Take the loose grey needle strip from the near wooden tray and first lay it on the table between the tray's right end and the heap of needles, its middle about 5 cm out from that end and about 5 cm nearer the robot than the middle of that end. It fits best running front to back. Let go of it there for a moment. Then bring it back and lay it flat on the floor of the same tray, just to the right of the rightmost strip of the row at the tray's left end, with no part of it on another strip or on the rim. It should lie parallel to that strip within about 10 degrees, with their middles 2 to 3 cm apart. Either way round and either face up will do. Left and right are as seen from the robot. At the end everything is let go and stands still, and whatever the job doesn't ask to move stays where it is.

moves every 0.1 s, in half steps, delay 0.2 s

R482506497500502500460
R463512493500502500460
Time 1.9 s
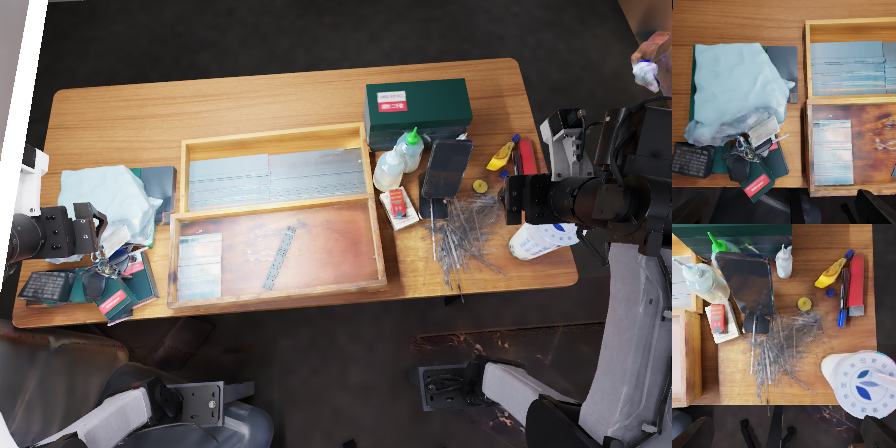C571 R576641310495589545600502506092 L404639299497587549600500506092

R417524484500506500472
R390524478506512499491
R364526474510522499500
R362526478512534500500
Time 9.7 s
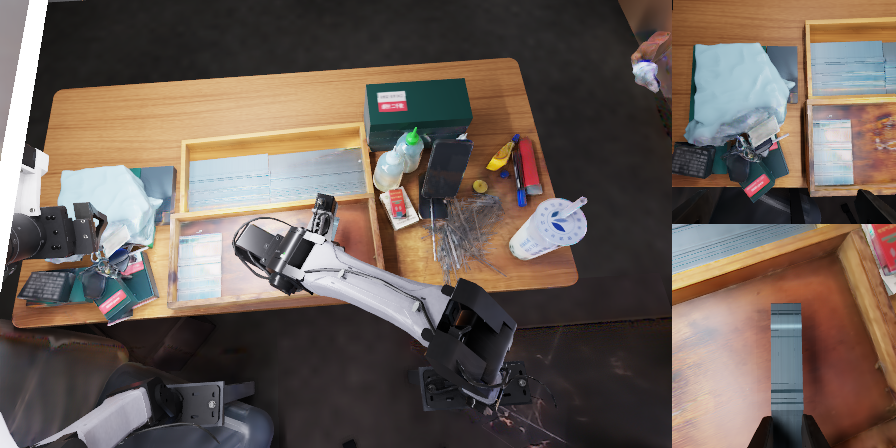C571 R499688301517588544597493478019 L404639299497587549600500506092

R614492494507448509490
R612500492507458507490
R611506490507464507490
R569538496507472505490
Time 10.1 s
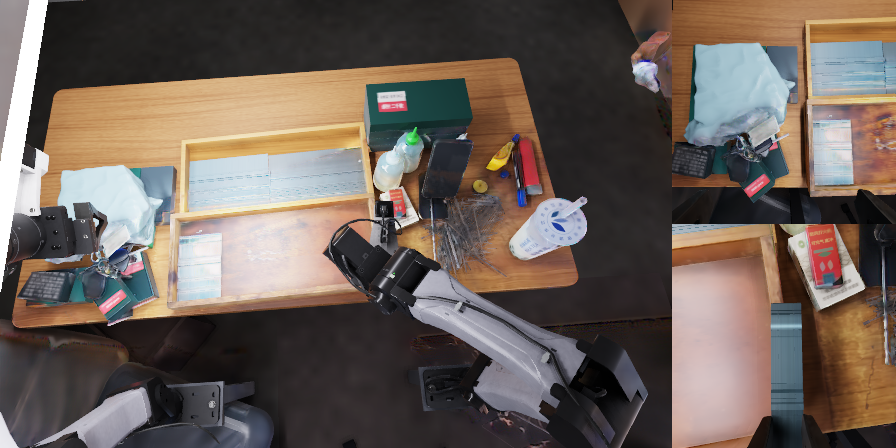C571 R528687297503589546600497499019 L404639299497587549600500506092

R532566501505478505490
R492566511505482505490
R477548519507486509490
R472516528512492512490
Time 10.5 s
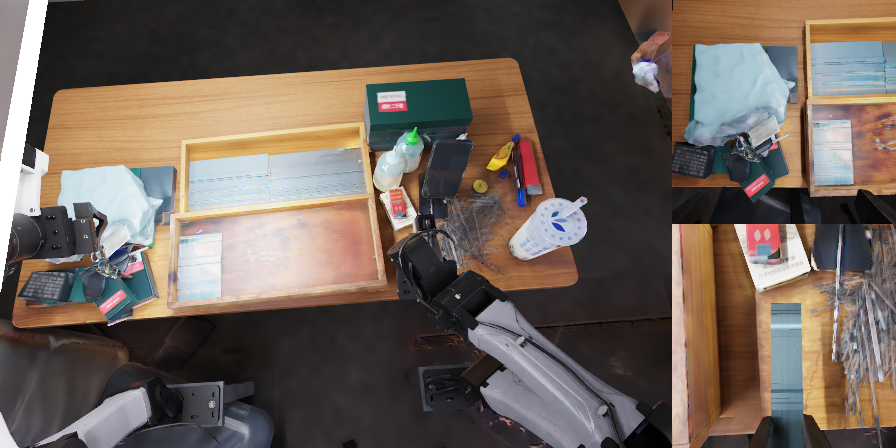C571 R541695293501590544600496506019 L404639299497587549600500506092

R474502529513496510490
R478496523509496507490
R481496520507498507490
R484496516505498505490
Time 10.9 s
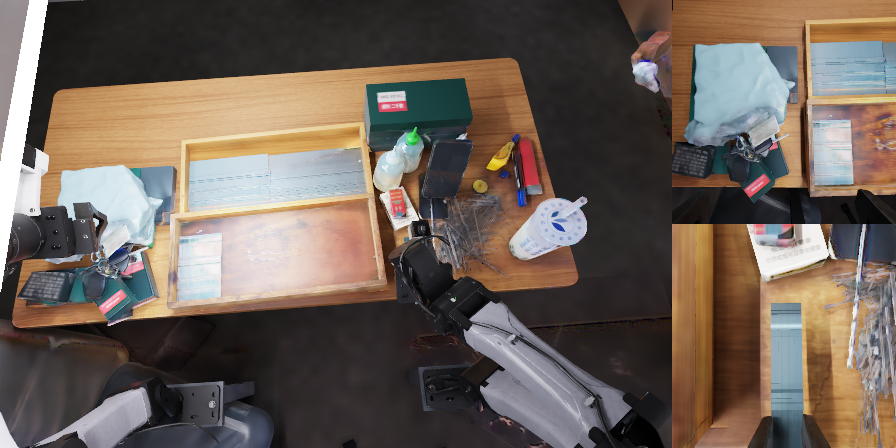C571 R540700294498589546599497510019 L404639299497587549600500506092

R486498514505498505490
R488498512503498505490
R491496509
R493498505
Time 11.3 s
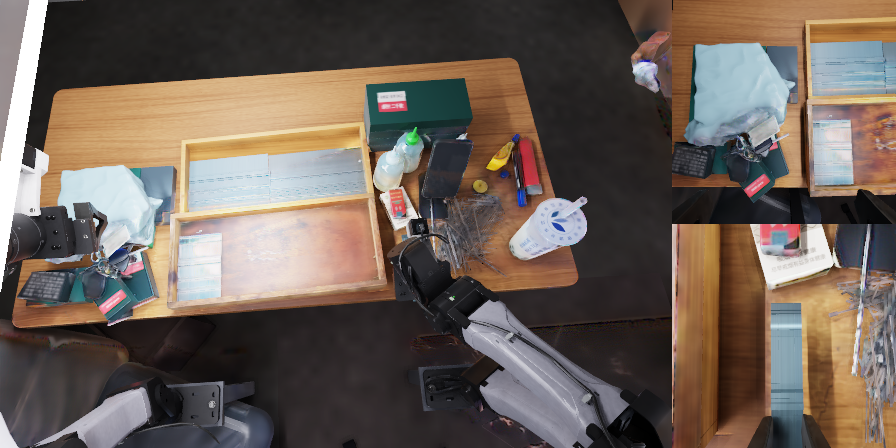C571 R539700295497588547599498510019 L404639299497587549600500506092

hold
hold
hold
hold
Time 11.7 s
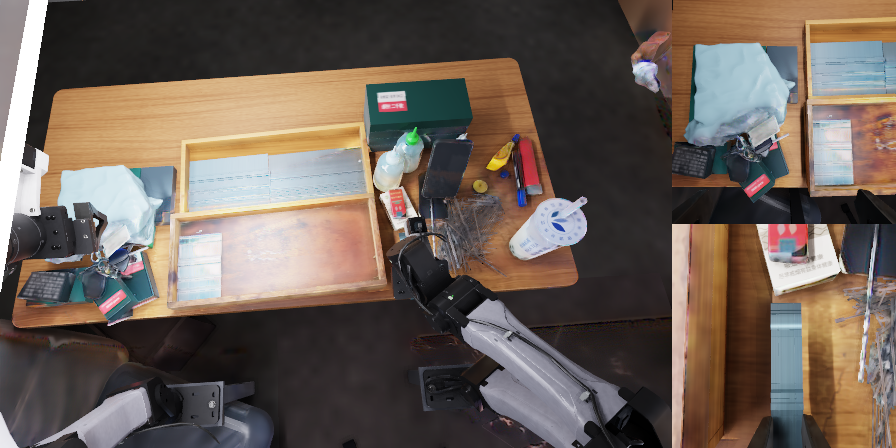C571 R538700296495588548599499511019 L404639299497587549600500506092

R500518502
R499540504
R501554504500502500490
R503558505
R499540508
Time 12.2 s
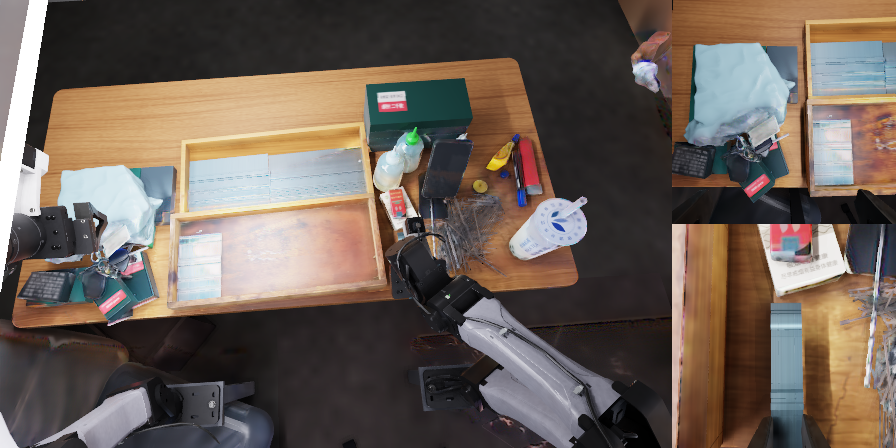C571 R538703296495588547599499511019 L404639299497587549600500506092

R496524512506502503490
R497512510506500503490
R499506506
R504506501
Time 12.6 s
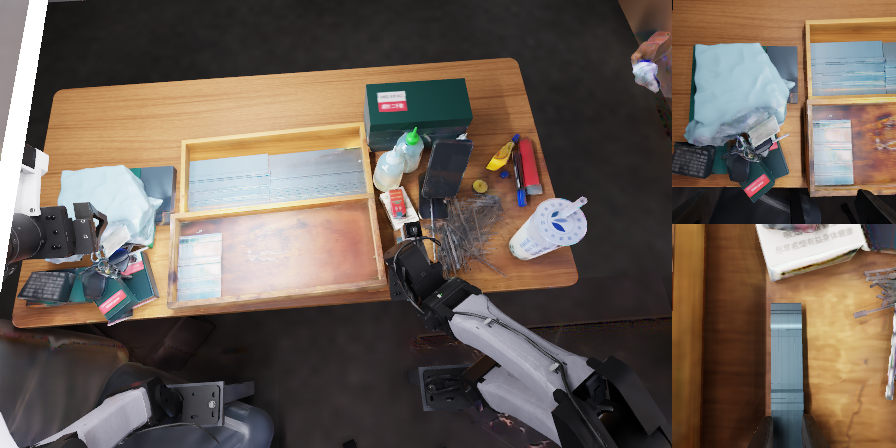C571 R538709297496588547599499510019 L404639299497587549600500506092

R505506497
R507508495
R507508493
R507508495
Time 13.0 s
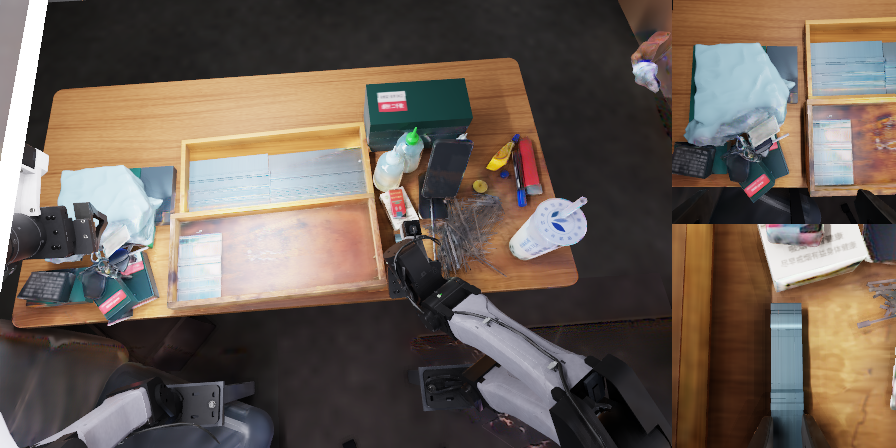C571 R537709298495587549599500511019 L404639299497587549600500506092

R505504497
hold
hold
hold
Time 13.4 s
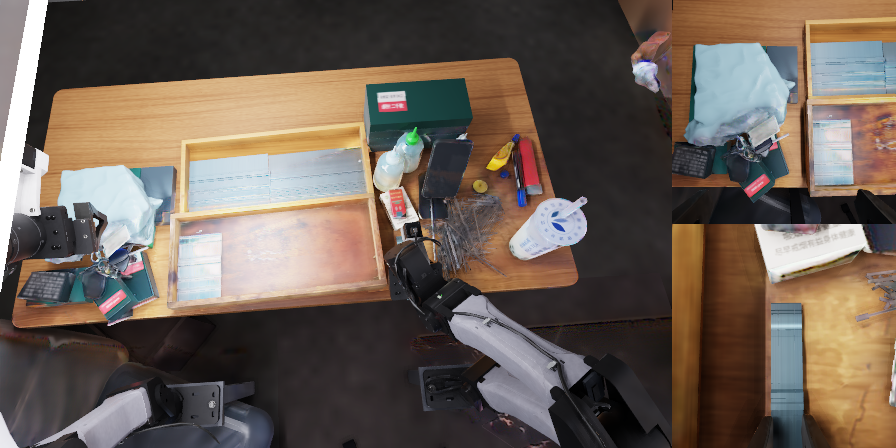C571 R538710297495588548599499511019 L404639299497587549600500506092

R500500500500502500526
R500500500500502500526
R500500500500502500520
hold
hold
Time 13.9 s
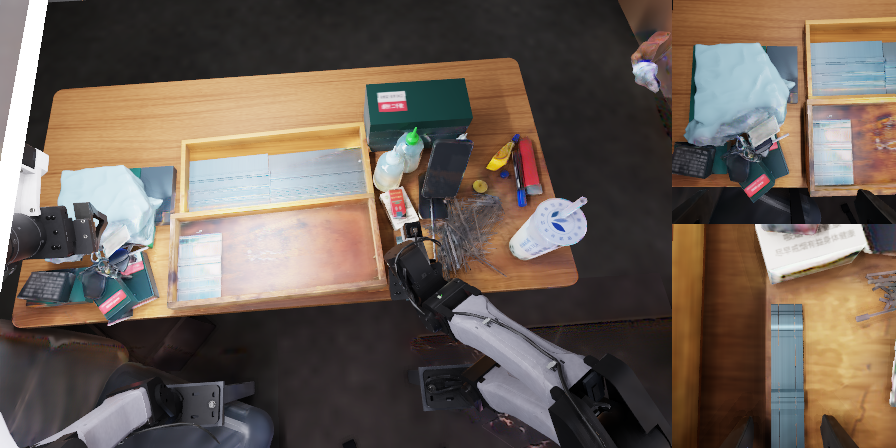C571 R538710297495588548599499511043 L404639299497587549600500506092

hold
hold
hold
hold
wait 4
